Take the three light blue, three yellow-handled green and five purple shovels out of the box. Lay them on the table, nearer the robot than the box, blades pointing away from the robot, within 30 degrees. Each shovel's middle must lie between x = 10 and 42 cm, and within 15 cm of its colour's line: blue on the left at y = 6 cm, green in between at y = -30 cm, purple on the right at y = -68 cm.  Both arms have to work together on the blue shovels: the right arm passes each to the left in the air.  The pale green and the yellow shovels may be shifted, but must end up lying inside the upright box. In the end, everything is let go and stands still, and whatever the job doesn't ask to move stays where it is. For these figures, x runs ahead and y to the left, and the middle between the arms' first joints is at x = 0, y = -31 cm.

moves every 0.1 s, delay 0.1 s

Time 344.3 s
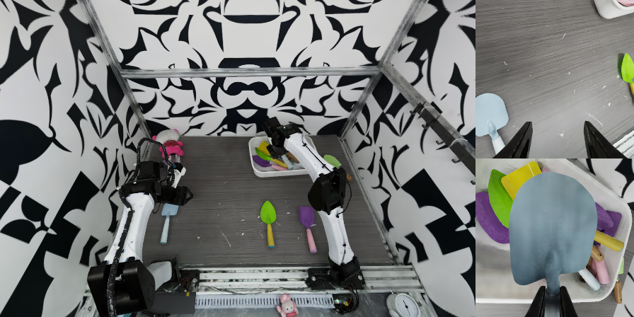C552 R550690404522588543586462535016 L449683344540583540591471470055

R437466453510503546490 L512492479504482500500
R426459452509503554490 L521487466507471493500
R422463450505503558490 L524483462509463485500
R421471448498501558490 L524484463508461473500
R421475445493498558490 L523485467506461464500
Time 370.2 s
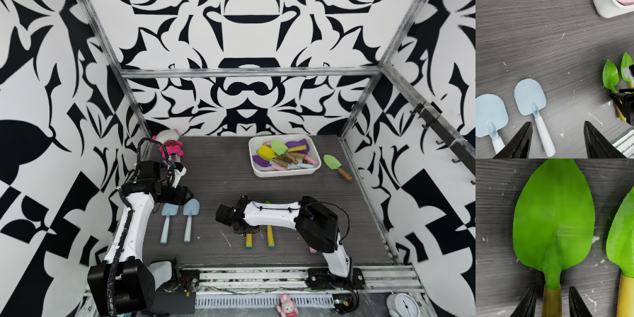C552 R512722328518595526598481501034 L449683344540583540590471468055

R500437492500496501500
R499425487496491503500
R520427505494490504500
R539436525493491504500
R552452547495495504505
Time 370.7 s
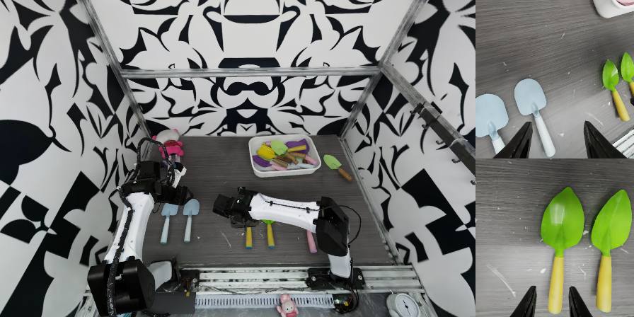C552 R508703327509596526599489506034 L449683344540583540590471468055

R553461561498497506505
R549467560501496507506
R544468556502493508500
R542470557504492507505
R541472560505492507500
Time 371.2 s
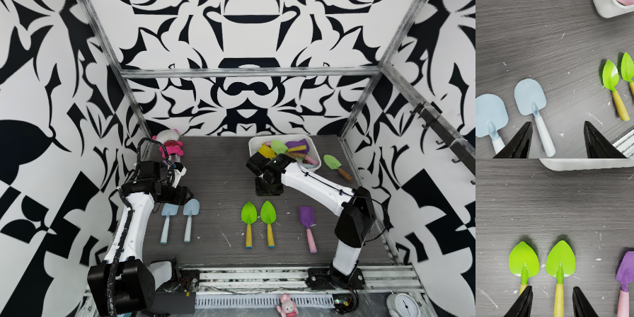C552 R531689355501597523600498502043 L449683344540583540590471468055

R541475561507490505505
R541479562507489504500
R540482562508488502505
R540482562509487501500
R538481558510486500500
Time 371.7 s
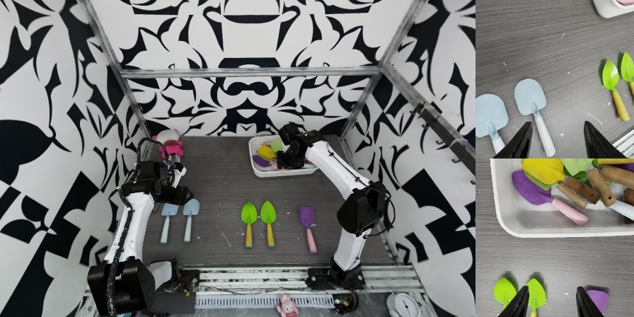C552 R551679381494594532600505506050 L449683344540583540590471468055

R537479555510485500500
R531482546508486499500
R527487537506486498500
R514496518503490497500
R503501505501493497500
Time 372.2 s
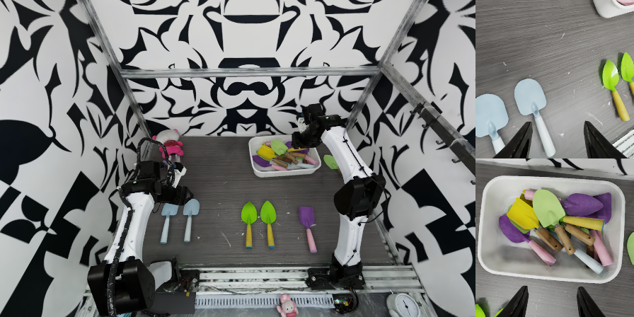C552 R567672403490589544599502516051 L449683344540583540590471468055

R497502499499495498500
R496502498499497499500
R496502498
R496502499
R496502499
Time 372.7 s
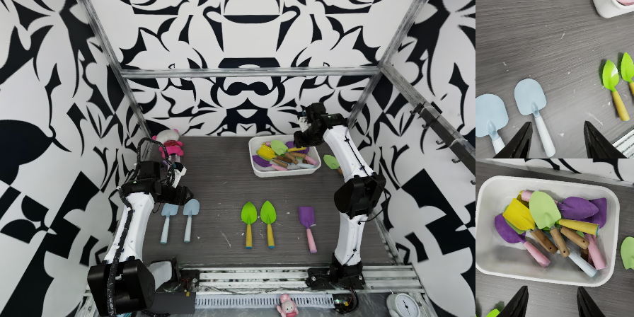C552 R569672404491589544598501520051 L449683344540583540590471468055

R496502499
R496502499
R496501499
R496502499
R496501499
R496501499
R496501499
R497501500
R497501500
R497501500
R497501500
R497501500
R497501500
R497501500
R498501500
R498501500
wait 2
R489510498498489496500
R480520497495480492500
R471533496492469488495
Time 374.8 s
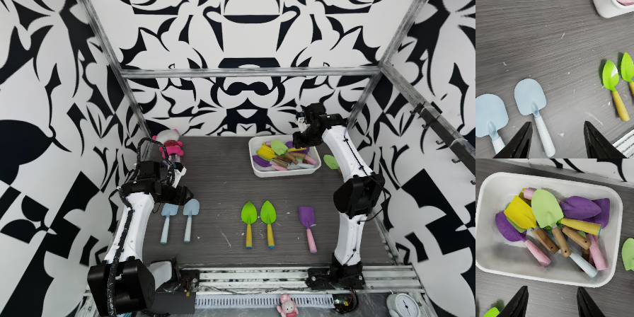C552 R568672404490589544598500522051 L449683344540583540590471468055

R467541495491461486495
R467547493490456485491
R468547492490452485494
R470549497491455488493
R471552500492458490500
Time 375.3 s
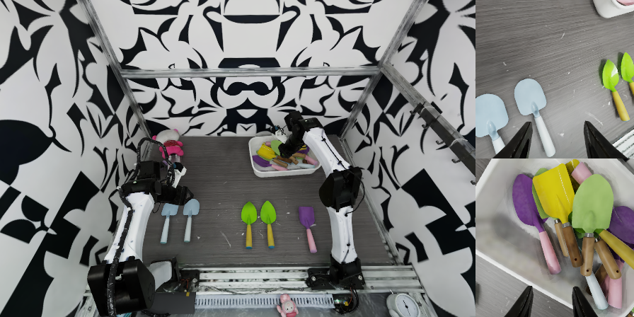C552 R555688403489595528577490564041 L449683344540583540590471468055

R479548509496472494500
R485542517500483497500
R498523512500493498500
R507508507501499498500
R508498502
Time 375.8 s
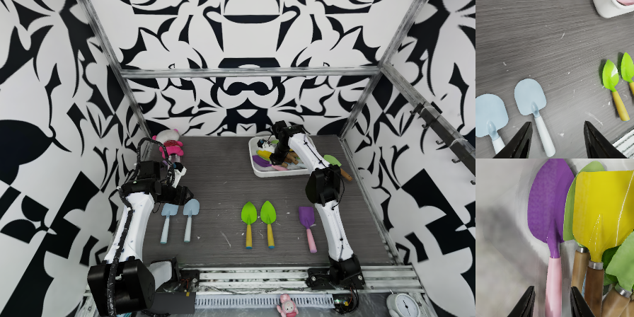C552 R546708407490598518549489587038 L449683344540583540590471468055

R507496500
R506496499
R506496499
R506496499
R506496499
R505496499
R505496499
R505496499
R505496499
R505496499
R505496499
R505496499
R505496499
R504496499
R504495499
R504494500
R504494500
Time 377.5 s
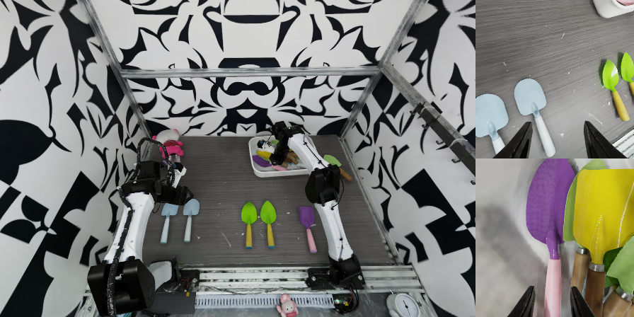C552 R547709407490598518548489587038 L449683344540583540590471468055

R500509502
R496523504500501500500
R495530505
R494531508
R495534508
R495537506
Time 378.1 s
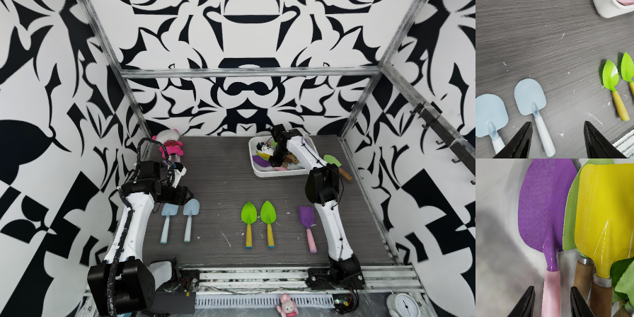C552 R546715409490598519548488587038 L449683344540583540590471468055

R497530503
R498520501
R498512500499501500463
R498510499498501500463
R499510497498501500484
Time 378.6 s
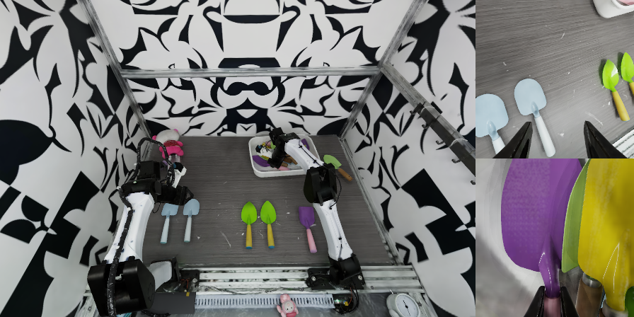C552 R546721410490598520549487587018 L449683344540583540590471468055

R499510497498501500484
R499510498498501500484
R510495495499493498490
R522480492500485496490
R527474488500476494490
R530469486500470493490
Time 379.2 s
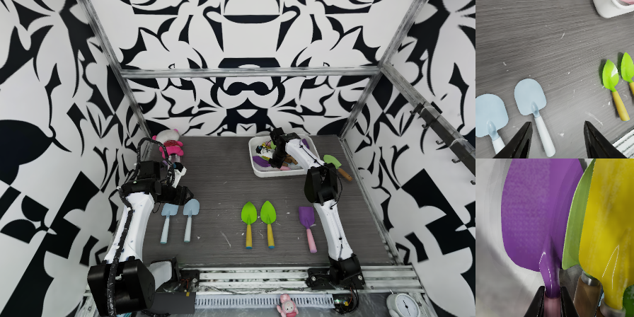C552 R548721410491598519541486590018 L449683344540583540590471468055

R527456491503469494490
R522445496506469495490
R514435494507478497490
R508428493507486499490
R508428480505492500490
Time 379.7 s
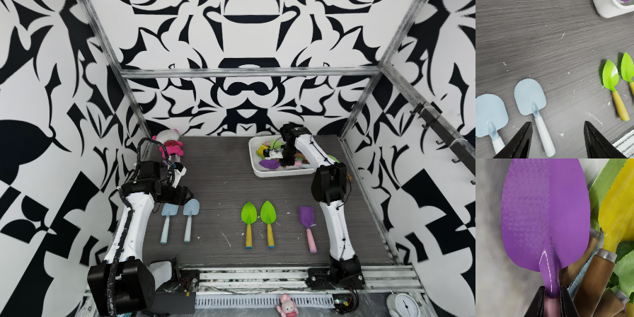C552 R557710406493599516509485598018 L449683344540583540590471468055

R510435464500496500490
R512445457497498500490
R511451460497499500490
R505474476
R501493489497501500490
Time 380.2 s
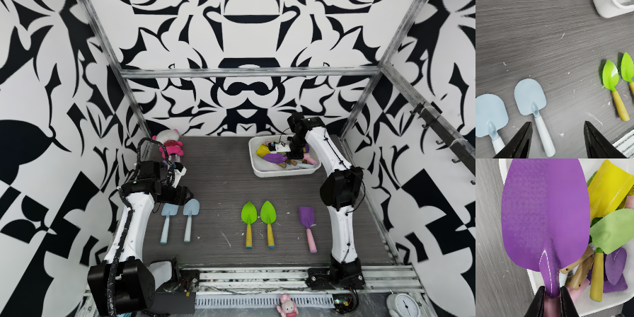C552 R559688398492598520504481598018 L449683344540583540590471468055

R499503494497501500490
R499503496
R500503497
R500503497
R500503497
R500503497
R500503497
R500503497
R500503497
R500503497
R500503497
R500503498
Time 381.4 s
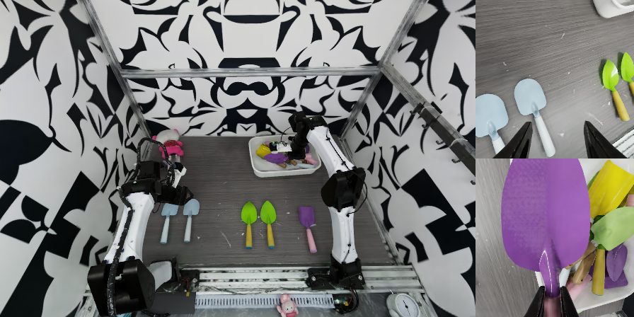C552 R560687396493598518504482598018 L449683344540583540590471468055

R500502499
R500502499
R500502499
R499502500
R499502500
R499502500
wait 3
R513500492501508501490
R527498483502516502490
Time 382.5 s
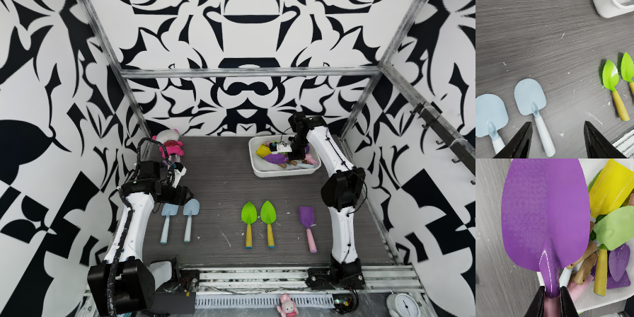C552 R560688396493598517505483598018 L449683344540583540590471468055

R542501470503525503490
R553491469508531504490
R558490468511537504490
R559496468511540504490
R560504466510544503490
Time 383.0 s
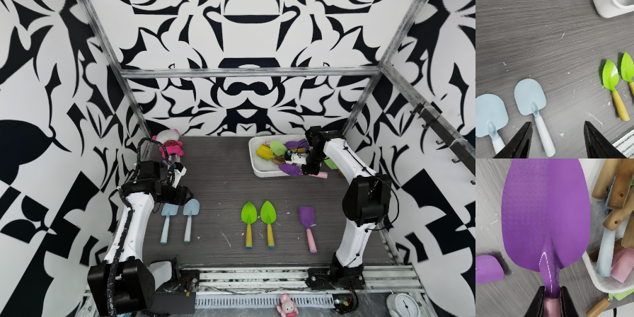C552 R578694378496599513538490592018 L449683344540583540590471468055

R561509465508546503490
R561509464508548503490
R561509464509549503490
R559508463509549502490
R558509463508549502490
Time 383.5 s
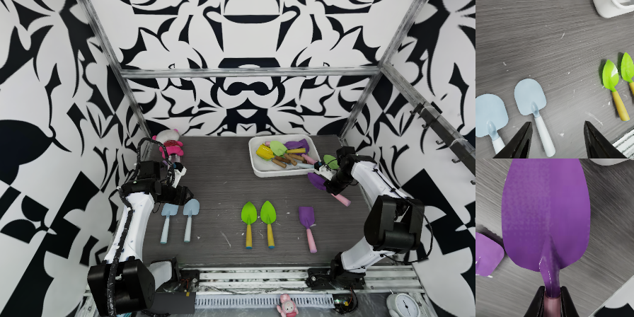C552 R603701359502599514584491554018 L449683344540583540590471468055

R553511466508547501490
R550515469507545501490
R534527479505532500490
R522536488502522500490
R510537498502511499490
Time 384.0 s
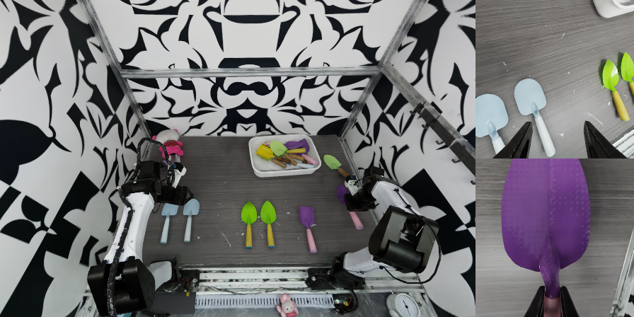C552 R622710343506599512600494500018 L449683344540583540590471468055

R506535504503505498490
R506524506505503497490
R506515508505502497490
R506506508505501497518
R505504505503501498518
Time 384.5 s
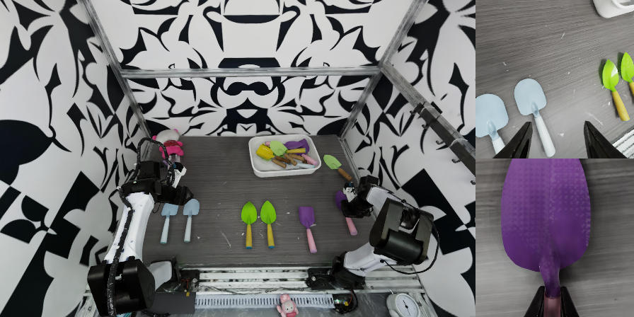C552 R623722342507599512600494494018 L449683344540583540590471468055

R503503501502500498516
R502503499
R501503498
R501503497
R502480498502500498500
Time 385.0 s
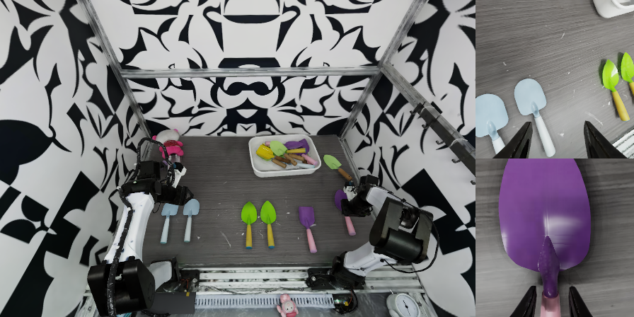C552 R623722344508599514600493494035 L449683344540583540590471468055

R502457499504500497500
R502438499506502497500
R502427498507503497500
R484433507506499498500
R467442516504494500500
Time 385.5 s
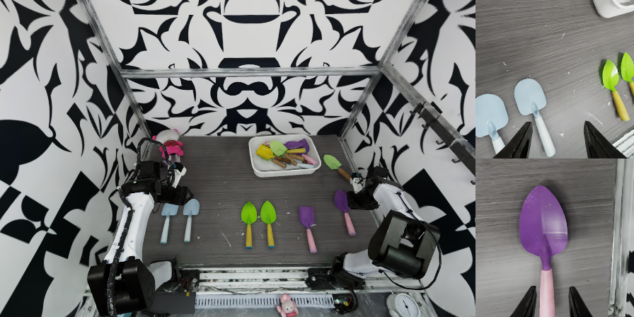C552 R624704346511597522599490492035 L449683344540583540590471468055

R451462533502489502506
R446476543501487503506
R447484549502489503507
R448483552504491503500
R448475555507493503505
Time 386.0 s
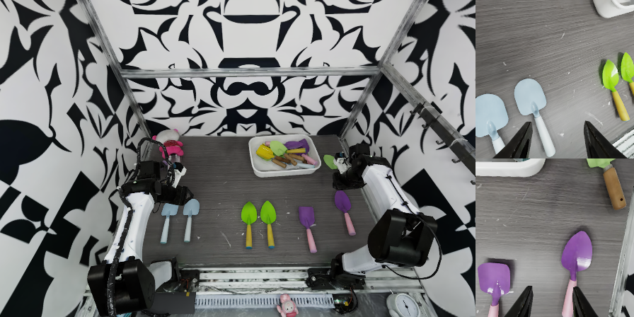C552 R605690363505596527599492509043 L449683344540583540590471468055

R449469558509494503500
R449470558509495504505
R449473556508496504500
R450475552507498505506
R451476550507499505500
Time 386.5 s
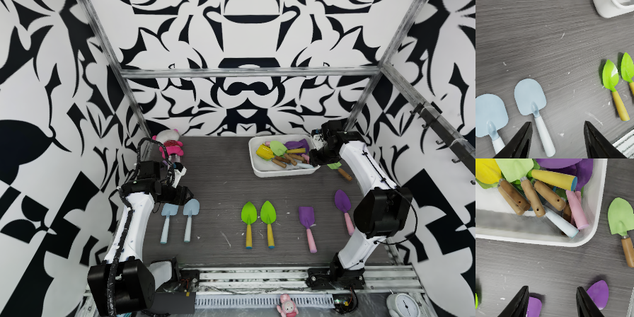C552 R583679388497593537598495520050 L449683344540583540590471468055

R459479542505500505500
R465482535504501504500
R481489519502501503500
R492495506501500503500
R499499498
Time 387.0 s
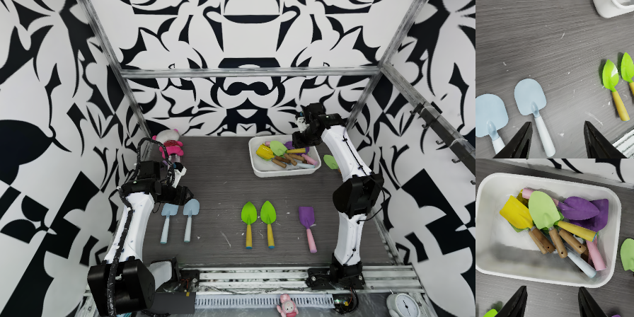C552 R568672404492590543598499522053 L449683344540583540590471468055

R499497499
R499497500
R499497500
R500497500
R500497501
R500497501
R500497501
R500497501
R500497501
R500497501
R500496501
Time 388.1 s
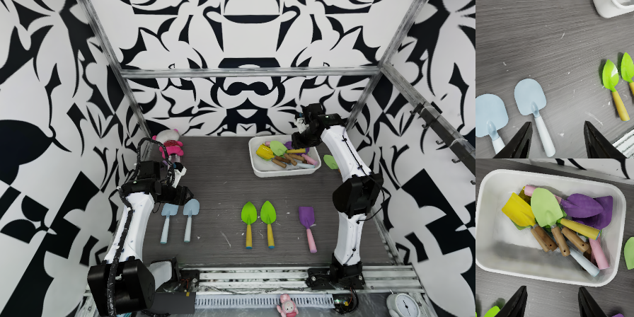C552 R567673403490590542598500522053 L449683344540583540590471468055

R500495502
R501494502
R501494501
R501494501
R508505501497492501495
